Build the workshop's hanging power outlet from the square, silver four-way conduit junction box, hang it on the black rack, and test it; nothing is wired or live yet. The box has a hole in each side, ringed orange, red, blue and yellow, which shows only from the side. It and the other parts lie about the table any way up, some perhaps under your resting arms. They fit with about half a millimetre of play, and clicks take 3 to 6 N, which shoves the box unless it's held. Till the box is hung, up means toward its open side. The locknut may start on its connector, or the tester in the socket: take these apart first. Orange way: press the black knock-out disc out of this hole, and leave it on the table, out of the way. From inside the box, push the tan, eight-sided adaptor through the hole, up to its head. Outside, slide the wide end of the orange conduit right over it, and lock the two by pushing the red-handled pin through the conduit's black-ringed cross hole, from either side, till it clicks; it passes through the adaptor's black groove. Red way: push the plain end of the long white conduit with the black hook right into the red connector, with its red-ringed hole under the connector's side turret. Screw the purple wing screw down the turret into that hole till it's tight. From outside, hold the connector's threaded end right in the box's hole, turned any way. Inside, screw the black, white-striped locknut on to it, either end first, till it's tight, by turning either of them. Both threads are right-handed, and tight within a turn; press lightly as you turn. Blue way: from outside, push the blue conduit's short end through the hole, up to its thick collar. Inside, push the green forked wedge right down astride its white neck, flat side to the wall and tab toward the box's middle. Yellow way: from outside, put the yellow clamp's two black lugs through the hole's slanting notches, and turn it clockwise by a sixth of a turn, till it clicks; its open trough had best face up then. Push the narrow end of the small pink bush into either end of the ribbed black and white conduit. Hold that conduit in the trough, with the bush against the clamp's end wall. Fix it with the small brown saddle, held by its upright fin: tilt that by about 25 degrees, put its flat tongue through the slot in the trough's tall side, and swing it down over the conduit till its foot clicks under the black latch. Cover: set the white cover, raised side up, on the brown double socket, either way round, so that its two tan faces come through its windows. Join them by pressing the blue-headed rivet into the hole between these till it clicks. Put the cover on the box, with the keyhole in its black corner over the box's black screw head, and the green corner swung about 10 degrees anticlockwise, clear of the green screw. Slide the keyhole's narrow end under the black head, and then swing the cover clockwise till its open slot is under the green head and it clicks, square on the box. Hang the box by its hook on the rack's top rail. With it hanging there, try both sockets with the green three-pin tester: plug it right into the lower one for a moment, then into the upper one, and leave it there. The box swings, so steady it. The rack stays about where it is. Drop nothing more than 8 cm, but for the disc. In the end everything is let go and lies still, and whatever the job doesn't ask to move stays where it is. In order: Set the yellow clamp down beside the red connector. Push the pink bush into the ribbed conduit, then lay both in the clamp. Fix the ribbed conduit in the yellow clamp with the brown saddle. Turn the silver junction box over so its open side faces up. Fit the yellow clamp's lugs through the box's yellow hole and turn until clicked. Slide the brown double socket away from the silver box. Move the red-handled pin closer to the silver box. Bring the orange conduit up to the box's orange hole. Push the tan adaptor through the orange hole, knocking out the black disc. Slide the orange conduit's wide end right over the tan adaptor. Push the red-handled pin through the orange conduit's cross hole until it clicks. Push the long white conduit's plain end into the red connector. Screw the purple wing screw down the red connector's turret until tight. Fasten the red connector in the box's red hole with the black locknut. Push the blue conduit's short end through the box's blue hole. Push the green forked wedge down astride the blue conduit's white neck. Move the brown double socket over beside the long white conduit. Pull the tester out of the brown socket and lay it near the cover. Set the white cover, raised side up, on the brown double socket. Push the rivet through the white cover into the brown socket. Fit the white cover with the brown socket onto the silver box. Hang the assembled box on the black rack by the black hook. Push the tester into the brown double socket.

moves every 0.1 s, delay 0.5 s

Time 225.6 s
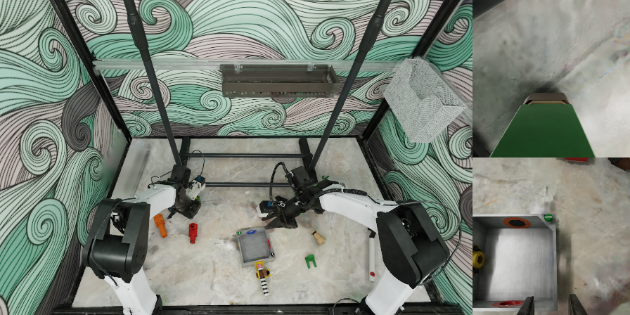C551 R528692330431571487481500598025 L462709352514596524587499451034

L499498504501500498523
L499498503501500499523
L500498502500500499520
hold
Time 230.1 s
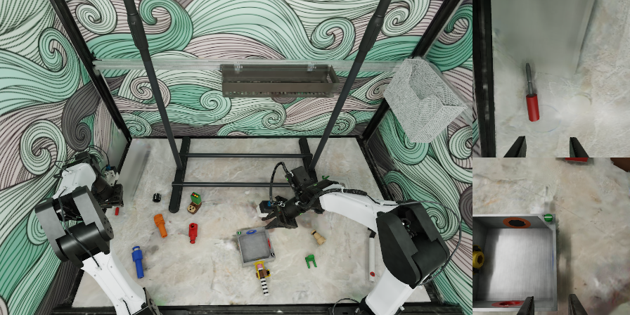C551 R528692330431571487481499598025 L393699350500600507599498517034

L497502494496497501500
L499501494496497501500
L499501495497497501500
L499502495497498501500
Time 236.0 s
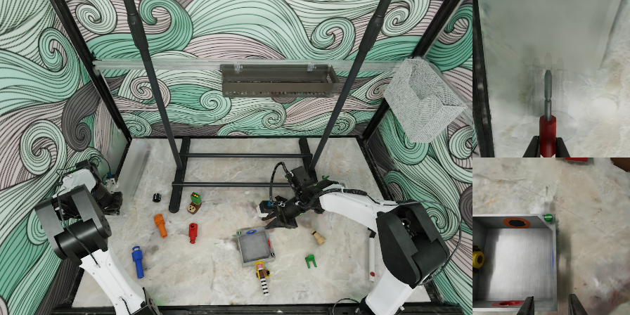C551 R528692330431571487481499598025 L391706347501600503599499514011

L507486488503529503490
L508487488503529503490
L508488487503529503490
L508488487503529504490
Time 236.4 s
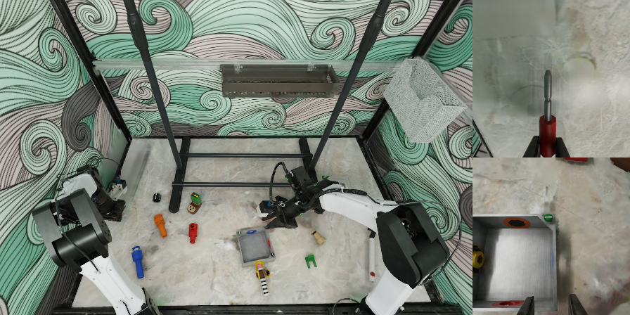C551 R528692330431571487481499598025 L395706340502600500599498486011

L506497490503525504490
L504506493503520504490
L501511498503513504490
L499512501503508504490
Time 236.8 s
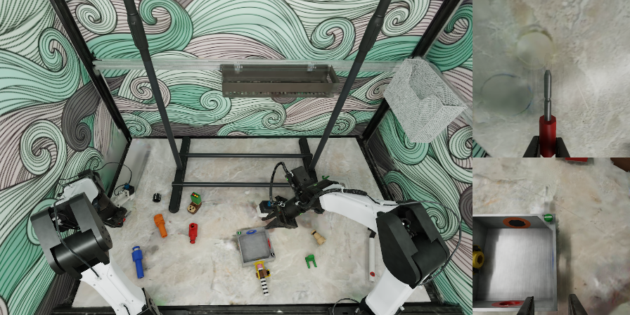C551 R528692330431571487481499598025 L399705335503600499592497461011

L497505504503505504490
L497501504502503503490
L498500502501503502490
hold
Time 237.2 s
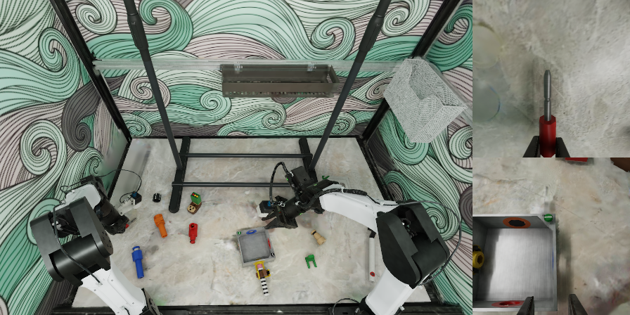C551 R528692330431571487481499598025 L401708330503600499581497442011

hold
L500499499
L501499498500501502524
L501499498500501501524
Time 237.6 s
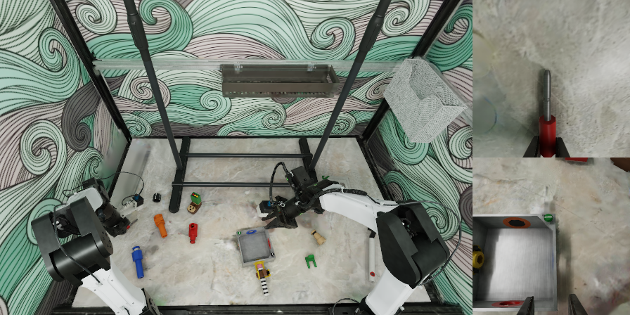C551 R528692330431571487481499598025 L401710331502600502579500439011

L501498499500500501518
L499496501
L499496501
L499496501
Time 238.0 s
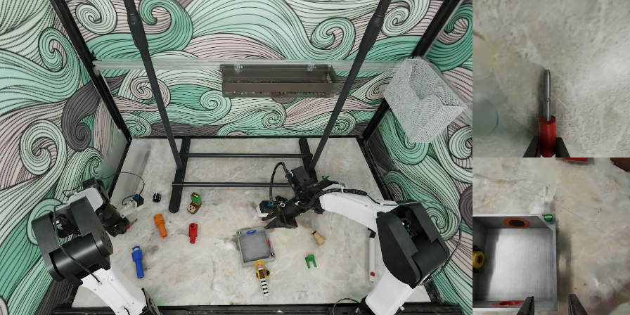C551 R528692330431571487481499598025 L401710331501600502578500437013

L499496501
L500496501
L500497501
L500498501
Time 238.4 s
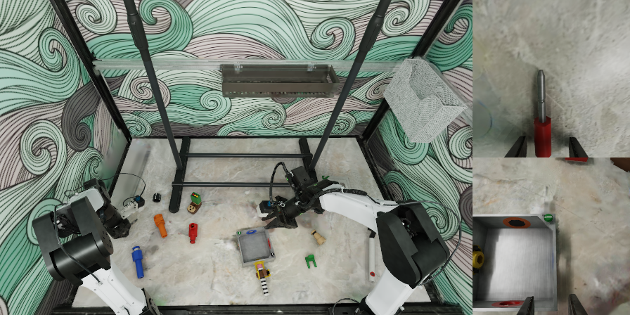C551 R528692330431571487481499598025 L401711331501600501578500437033

L500491500
L500482499
L502473499500498500500
L503466501502496500500
L509472501504491499500
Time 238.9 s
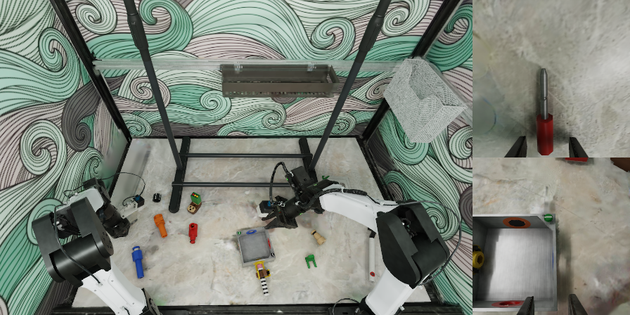C551 R528692330431571487481499598025 L401710331500600502578501437033

L515481500505486498500
L521490500507481496507
L526496499508478495507
L527499502510475494506
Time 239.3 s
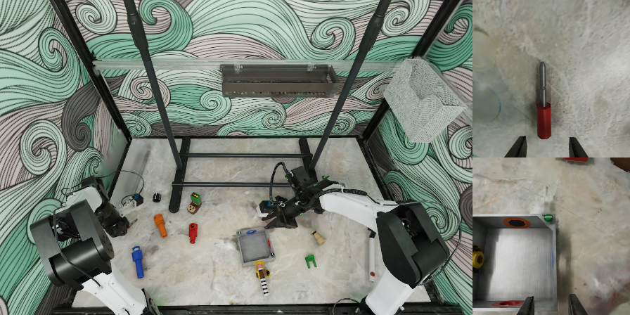C551 R528692330431571487481499598025 L401705331499600503578502437033

L524497507512474495500
L523497510514473496505
L521497510514473496500
L521498511514473496506
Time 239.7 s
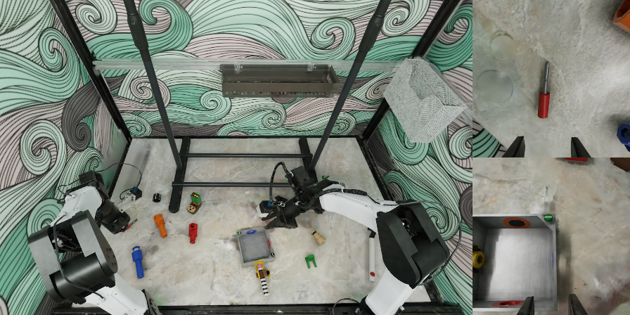C551 R528692330431571487481499598025 L405698331497600509584507447038

L520499512514472496500
L520500512515472496505
L518501511515472497500
L516500512514471498500
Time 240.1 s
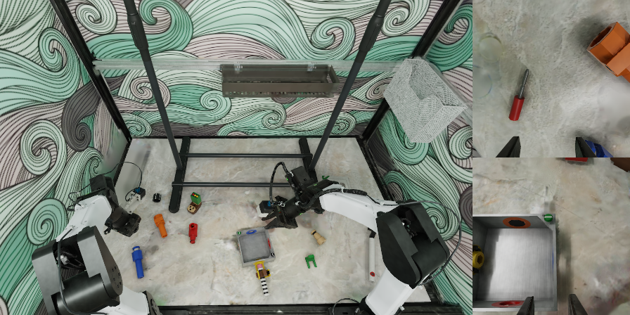C551 R528692330431571487481499598025 L414697330497599517594508467045

L514500513515471498500
L513501513515471498500
L511502511514472498500
L505500511511477499500
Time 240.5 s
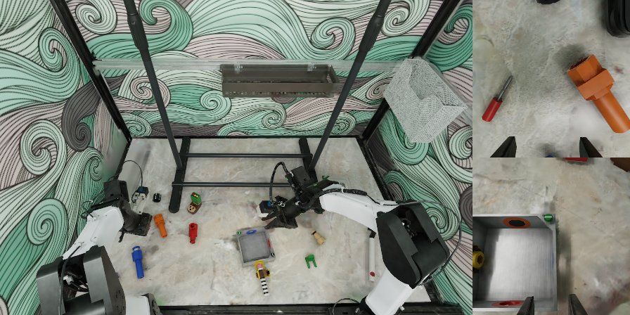C551 R528692330431571487481499598025 L422697330495596527599508490051

L502499511511479499500
L501499511510481500500
L503501509509483500500
L502501508508485500500
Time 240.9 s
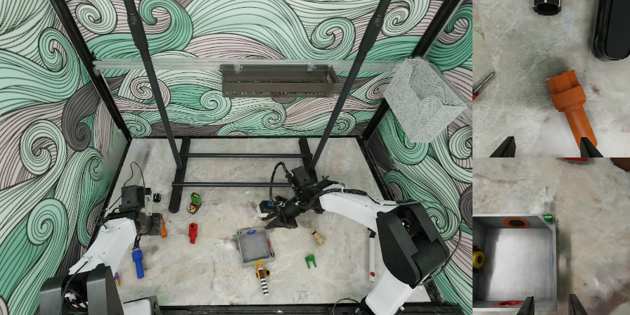C551 R528692330431571487481499598025 L430698331490593536599505513052

L501501508508486500500
L501502507508486500500
L501502507507487501500
L499501507506490501500
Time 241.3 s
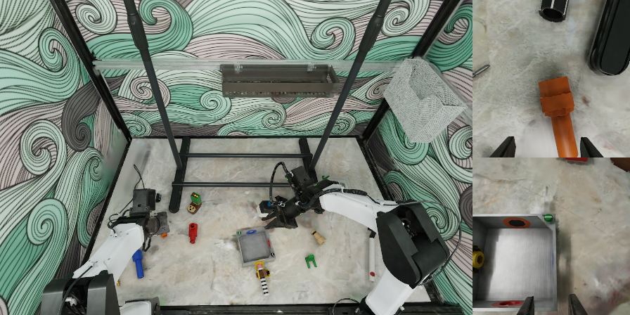C551 R528692330431571487481499598025 L433699332485590540595503530052

L496500507505493501500
L494500506504495501500
L495501504503496501500
L495501504502496502500
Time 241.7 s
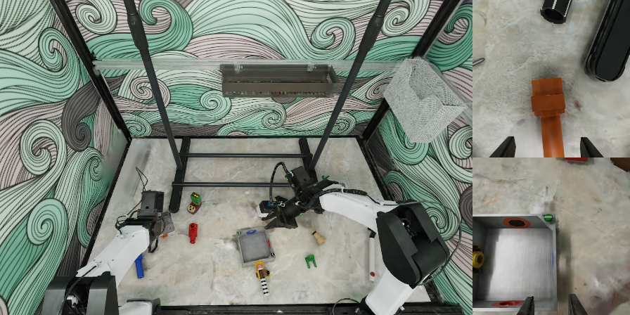C551 R528692330431571487481499598025 L436700333481589542592500540052

L495501504502497502500
L496501504502498502500
L498502502
L499502501
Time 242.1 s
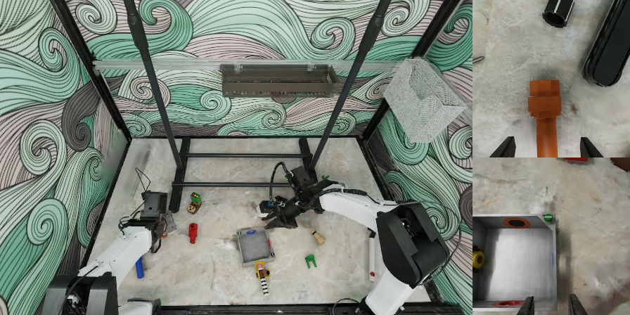C551 R528692330431571487481499598025 L437700334480588544590499544052

L500502500
hold
hold
hold
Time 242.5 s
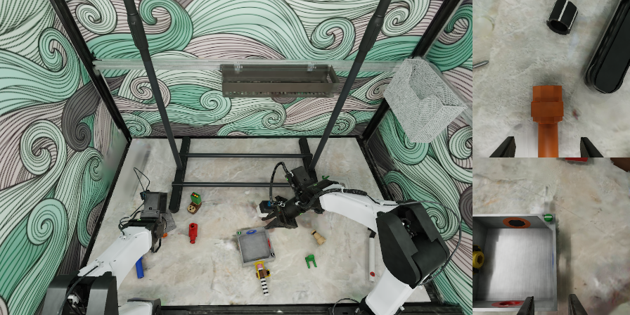C551 R528692330431571487481499598025 L436699335477586546589499546052

L498508503499500499500
L496514506
L495514506
L496512506500500499500
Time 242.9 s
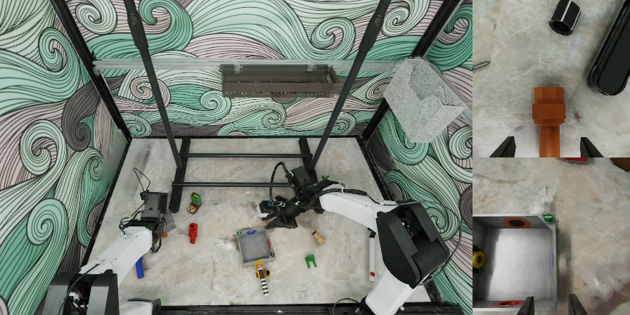C551 R528692330431571487481499598025 L435700335477586545588499547052

L496509508
L497509508
L497509506
L498508505
L498507506
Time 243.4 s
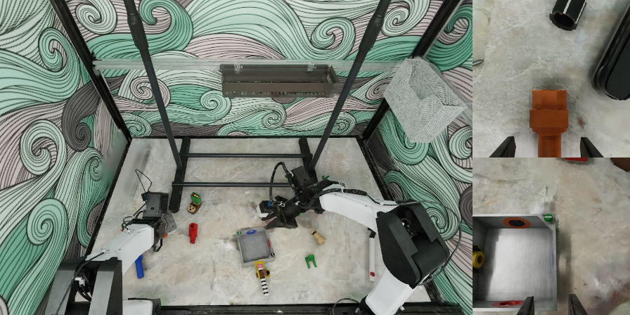C551 R528692330431571487481499598025 L435704336476587543588500547052

L498508506
L498508505
L499505503
L500502502
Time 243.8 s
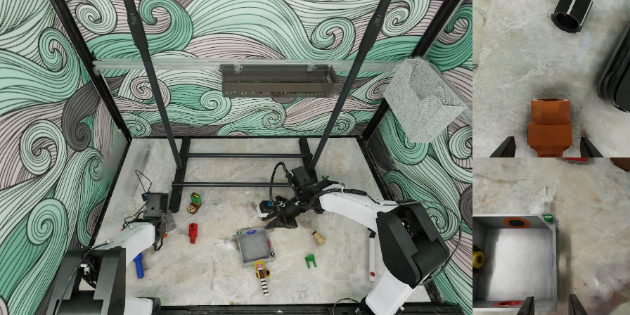C551 R528692330431571487481499598025 L434707337476587543588500548052

L500500501
hold
hold
hold
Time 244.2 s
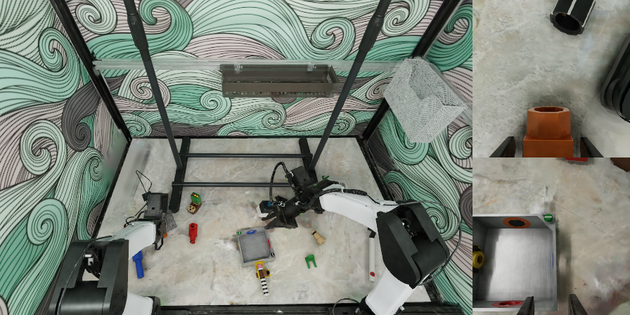C551 R528692330431571487481499598025 L433709339476587544588500548052

L500501500499501499460
L500501500499501499460
L500501500500500499467
L500500500500500500470
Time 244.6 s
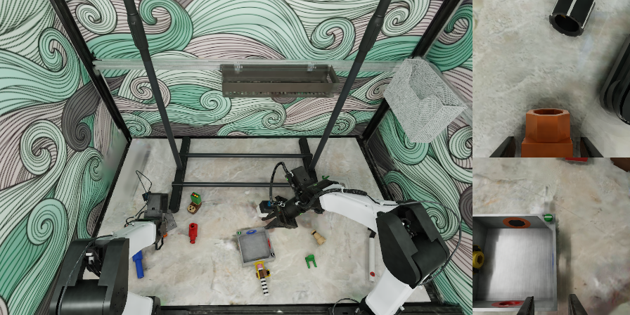C551 R528692330431571487481499598025 L433709339476586544588500548052

L500500500500500500470
L500500500500500500470
hold
hold
